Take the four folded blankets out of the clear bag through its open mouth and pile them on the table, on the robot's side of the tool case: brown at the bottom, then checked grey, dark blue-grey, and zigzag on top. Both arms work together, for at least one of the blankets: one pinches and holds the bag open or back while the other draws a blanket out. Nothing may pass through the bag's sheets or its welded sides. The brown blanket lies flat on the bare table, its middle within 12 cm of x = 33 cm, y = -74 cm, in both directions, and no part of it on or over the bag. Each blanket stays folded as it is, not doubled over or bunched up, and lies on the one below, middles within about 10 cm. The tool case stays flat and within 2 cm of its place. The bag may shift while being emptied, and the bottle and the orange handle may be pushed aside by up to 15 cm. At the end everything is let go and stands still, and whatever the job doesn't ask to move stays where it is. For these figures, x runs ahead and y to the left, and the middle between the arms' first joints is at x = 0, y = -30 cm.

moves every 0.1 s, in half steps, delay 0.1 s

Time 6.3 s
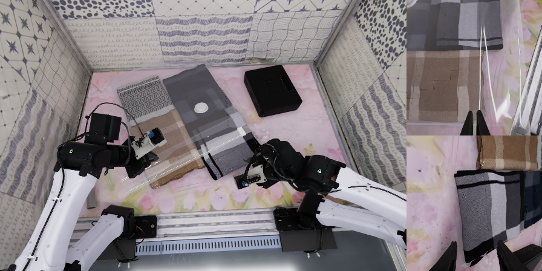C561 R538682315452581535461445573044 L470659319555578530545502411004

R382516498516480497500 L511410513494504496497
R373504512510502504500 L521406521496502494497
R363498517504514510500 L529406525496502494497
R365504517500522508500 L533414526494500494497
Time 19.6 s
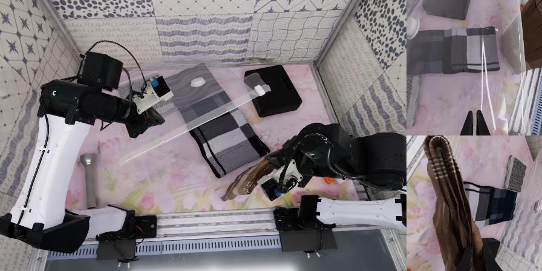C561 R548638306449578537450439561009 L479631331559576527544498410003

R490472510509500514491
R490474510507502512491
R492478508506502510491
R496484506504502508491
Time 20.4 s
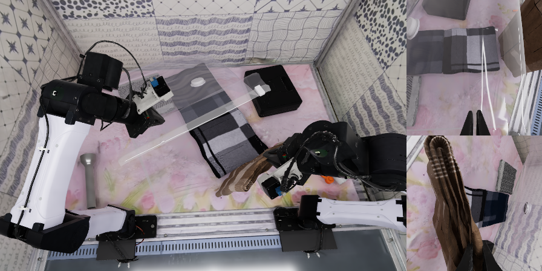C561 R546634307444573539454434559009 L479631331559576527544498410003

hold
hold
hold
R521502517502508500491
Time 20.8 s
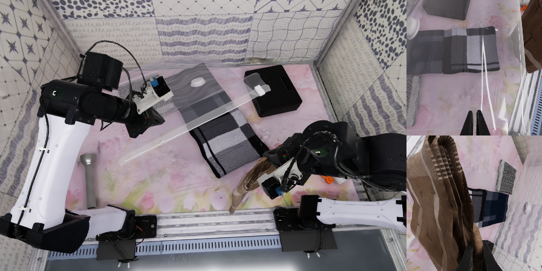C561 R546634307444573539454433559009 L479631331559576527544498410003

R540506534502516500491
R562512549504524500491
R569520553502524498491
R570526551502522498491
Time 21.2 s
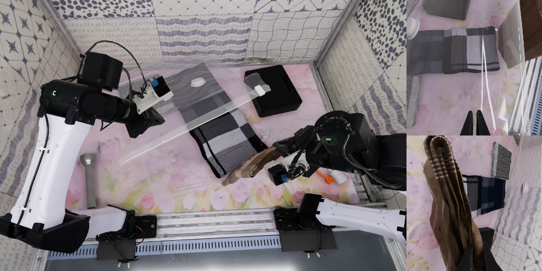C561 R557633316451570552467430564009 L479631331559576527544498410003

R568526551500520498491
R566520541502518500491
R566512535504518504491
R575494528506528504491
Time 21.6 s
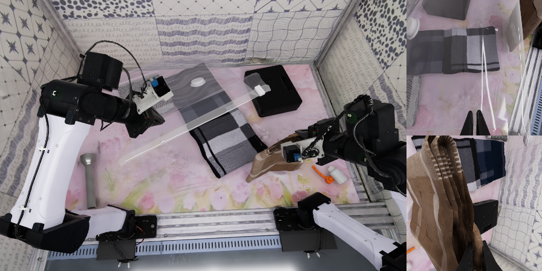C561 R574635325468570564485430569009 L479631331559576527544498410003

R585484524506536504491
R595476523506544504491
R603470525506550504491
R604484537504550504491
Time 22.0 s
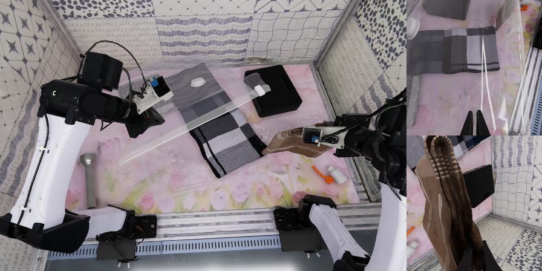C561 R594630330493566575509425566009 L479631331559576527544498410003

R604498549504550504491
R618504578506558504491
R639504601508572502491
R660510624508586500491
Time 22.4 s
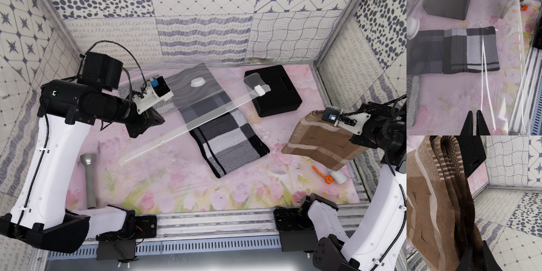C561 R611629338515565574528425560009 L479631331559576527544498410003

R674510637508598498491
R669504638512600495491
R666486632516600491491
R649470611521592487491
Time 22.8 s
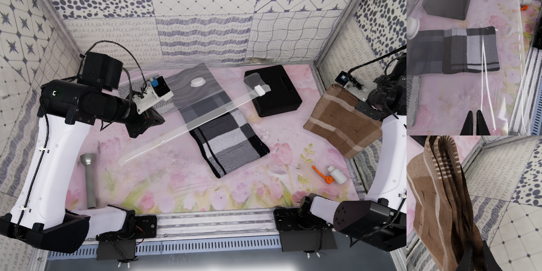C561 R635637361544570556552429548009 L479631331559576527544498410003

R629464596523584485491
R591476562517564489491
R562492539510548492491
R518510509506530496491
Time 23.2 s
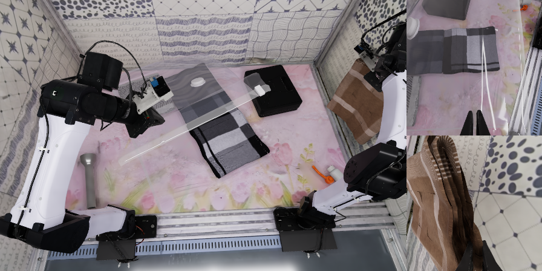C561 R652635376564563543559423524009 L479631331559576527544498410003

R486520493504520498491
R457534482502512500491
R439544475500508502491
R422536466502508504491
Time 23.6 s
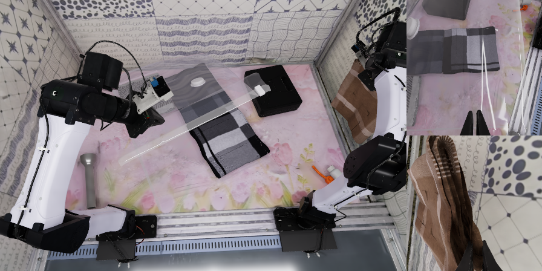C561 R647641376565565539562425523009 L479631331559576527544498410003

R410524464504508504491
R400530459504508508491
R398546451497510512491
R399574445491512524491
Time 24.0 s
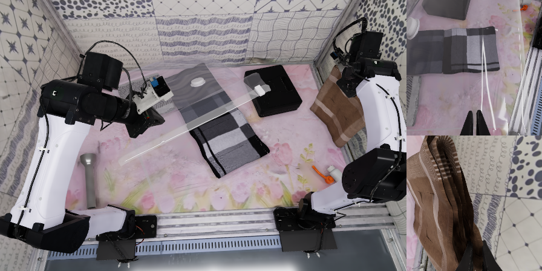C561 R630644373562566542564426522009 L479631331559576527544498410003

R397598443486514533491
R393624443480512543491
R387644440475510551491
R391648441475508553491
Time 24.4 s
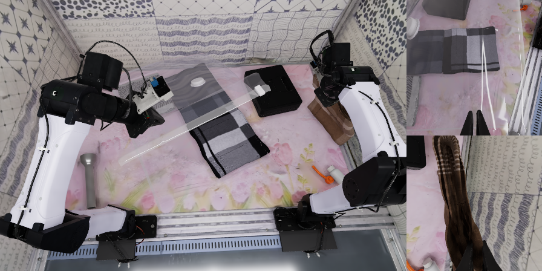C561 R614656369551577539576438522009 L479631331559576527544498410003

R397642443475508551491
R401638445478508549491
R402634451480506547491
R404636457484506545491
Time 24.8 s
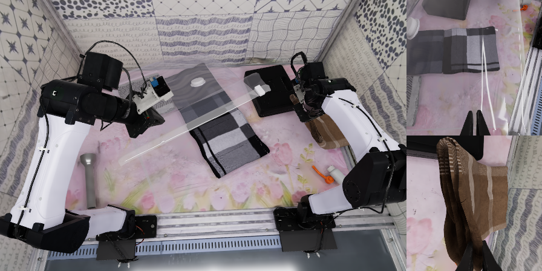C561 R599676362532590530588460526009 L479631331559576527544498410003

R406634463484504545491
R411630468484504541491
R419626468484504539491
R431610469484504533491
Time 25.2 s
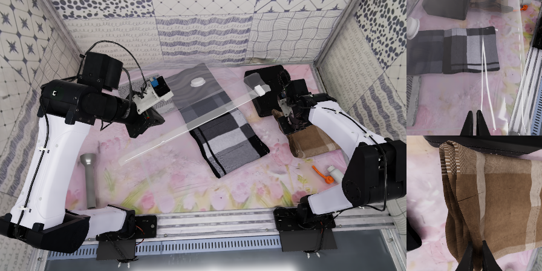C561 R586693359514596526594479527009 L479631331559576527544498410003

R441594471487504529491
R461564474487504519491
R475544475487502511491
R485530473488502507491
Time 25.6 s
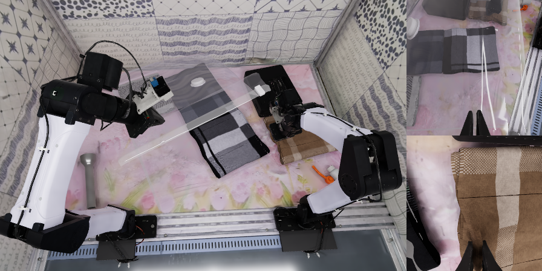C561 R581702359505597525596488525009 L479631331559576527544498410003

R489528469488500505491
R490528467486498503491
R492530466484498503491
R494526468486498501491
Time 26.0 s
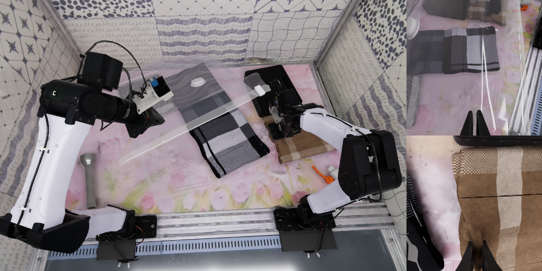C561 R580703358503597525596490525009 L479631331559576527544498410003

R499520472488500499491
R501512478490502500491
R503506486494502500491
R504504490
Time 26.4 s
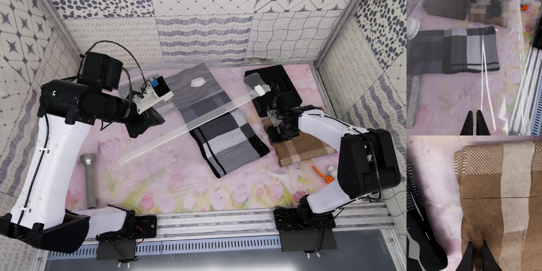C561 R579705356502598521596492526009 L479631331559576527544498410003

R504502494
R504502496
R504500496
hold
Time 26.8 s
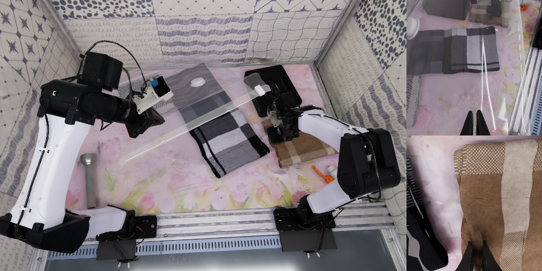C561 R579705355502598520596492526009 L479631331559576527544498410003

hold
hold
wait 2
R496476494500496504535
R493452486498494510535
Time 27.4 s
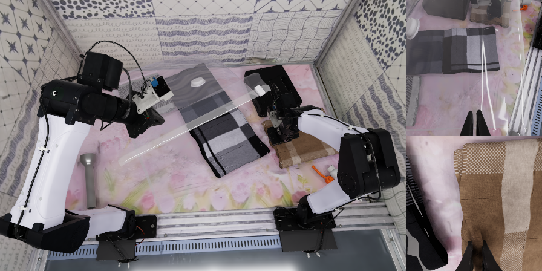C561 R579705354502598519596493526017 L479631331559576527544498410003

R491432478499490512526
R491414482503486514500
R495418474517474511500
R500432458526466509500
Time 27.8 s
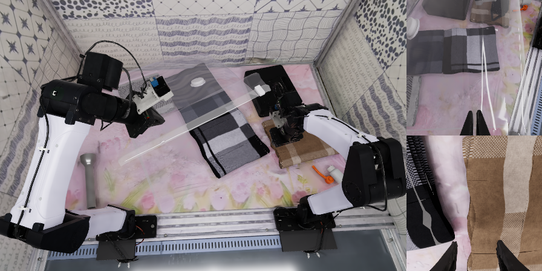C561 R579697349497598518596498529043 L479631331559576527544498410003

R505448442536452506500
R509460436542442504500
R502470450540430500500
R496474468536424498500
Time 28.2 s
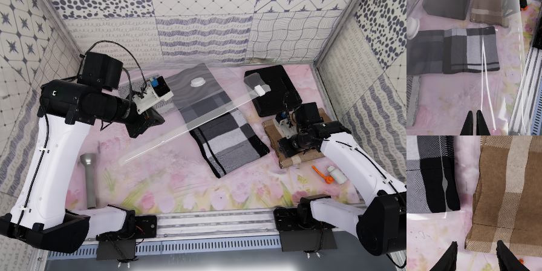C561 R582691337489594533588494548043 L479631331559576527544498410003

R463484482531404489500
R437494481529388483500
R399502479531368475500
R375504480535354474500
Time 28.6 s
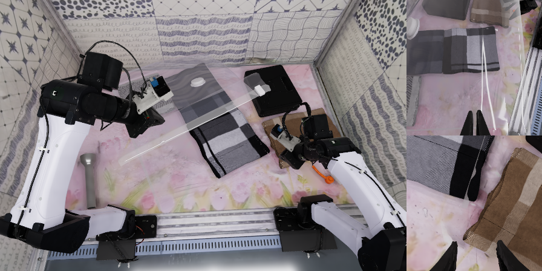C561 R575691332478592533555484582043 L479631331559576527544498410003

R366504489539356474500
R368508498541364476500
R391512509537394482500
R413512516535418488500
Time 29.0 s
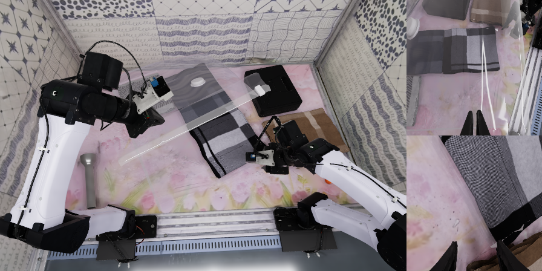C561 R556696326468592522486472595043 L479631331559576527544498410003

R439516529530444495500
R450522536526458499500
R460532540522470501500
R460536542520474501500
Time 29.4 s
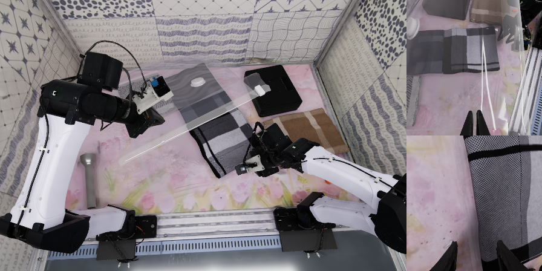C561 R550702328468592521464468588043 L479631331559576527544498410003

R462530540518478505500
R464522540518480505500
R470504533518484507500
R475494527516488509500
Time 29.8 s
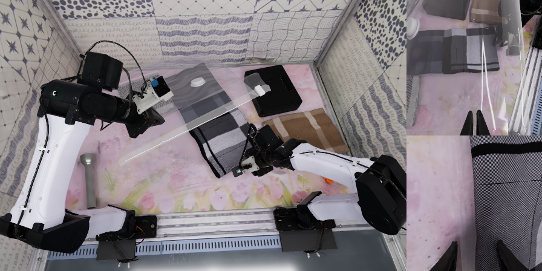C561 R547708331467592521458466584043 L479631331559576527544498410003

R481490519512492507500
R483492513510492506500
R485492511508494504500
R487492511508494504500
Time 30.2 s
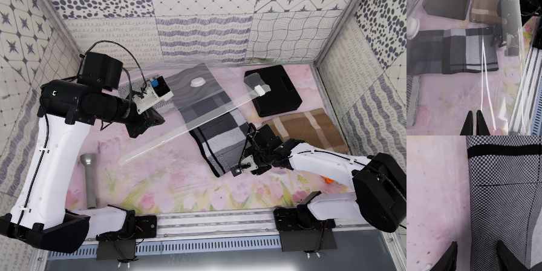C561 R546708332466591523457463582043 L479631331559576527544498410003

R490494508506494504500
R492494506504496502500
R494496502
R496498500
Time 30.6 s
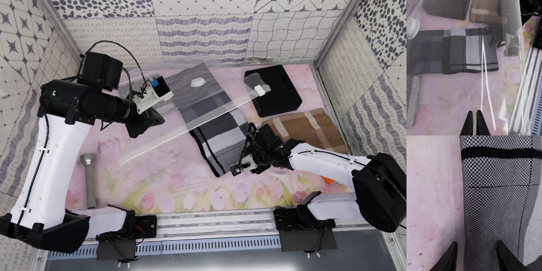C561 R545707334464590525456460580043 L479631331559576527544498410003

R496498498
hold
hold
hold
hold
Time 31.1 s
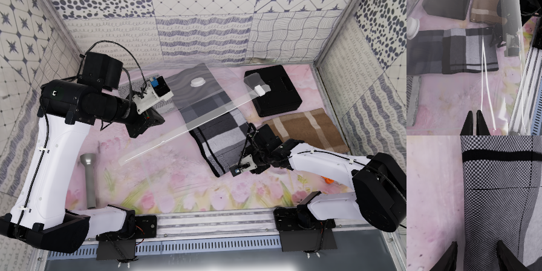C561 R545707333464590525455460580043 L479631331559576527544498410003

hold
R500498502500500500460
R500498502500500502460
R500498502500500502478
R502502498498500500492
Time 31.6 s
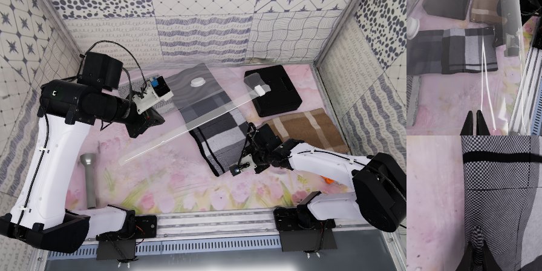C561 R544707334463590525455459580009 L479631331559576527544498410003

R502502498498500500492
R502502498498500500492
R507480486500498500492
R511456475504498502492
R516426463506496504492
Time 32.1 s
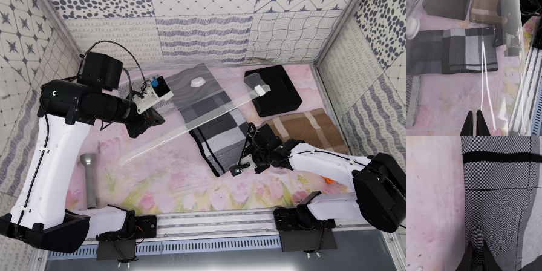C561 R545705333463590525456459580009 L479631331559576527544498410003

R518410457510494506491
R517406449508494504491
R513402447508492502491
R509390442510492504491
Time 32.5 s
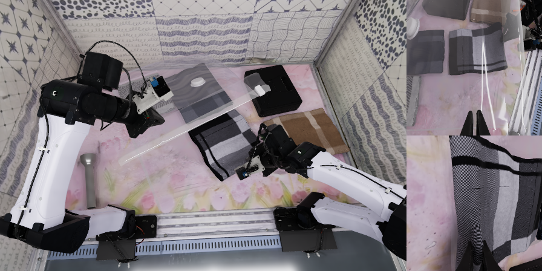C561 R546690326457585529454451574009 L479631331559576527544498410003

R509380442512496505491
R513372441516498507491
R515368441518500507491
R517372447518502507491
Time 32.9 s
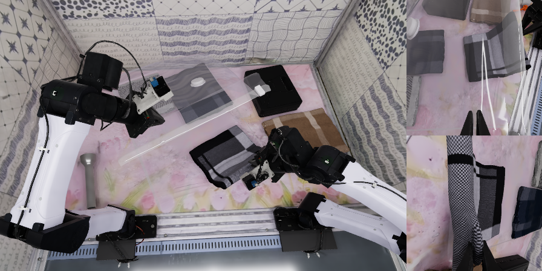C561 R544670315449580531451443565009 L479631331559576527544498410003

R518378455518504507491
R517398471516508507491
R519412483514512507491
R518446499510516504491
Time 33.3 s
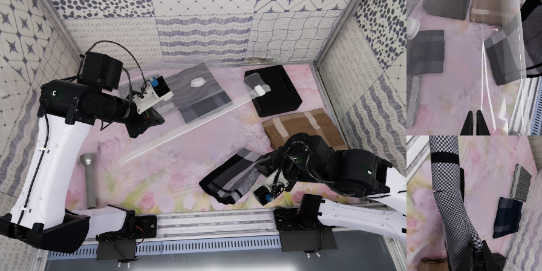C561 R545653305443575532449436558009 L479631331559576527544498410003

R513466513510518504491
R509480520508518504491
R505482520508514504491
R503480520508512506491
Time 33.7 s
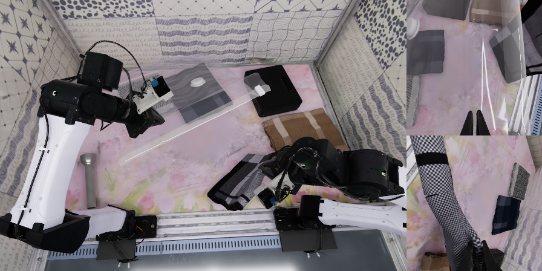C561 R546651305445576534450437559009 L479631331559576527544498410003

R501478518508512506491
R499478516508510506491
R497480514508506506491
R496488508504502506491
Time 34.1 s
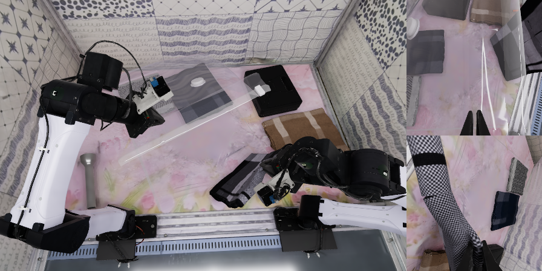C561 R547649306446575538453435560009 L479631331559576527544498410003

R496494504
R496494502
R496496500
R496498500
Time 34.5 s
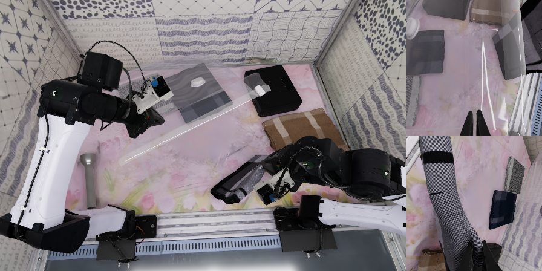C561 R547648307445574539454434559009 L479631331559576527544498410003

hold
hold
hold
R500504498
